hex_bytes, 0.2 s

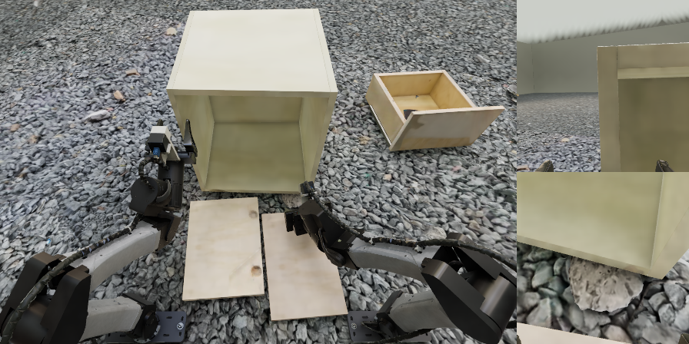R 116 762 392, -21 58 78, 97 1 25, 93. L -206 478 467, 1 -40 92, 100 4 0, 61. Camera 828, -2 82 57, 100 2 0

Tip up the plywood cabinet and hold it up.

8008008008008008000007F380A80D81581B7F55AD
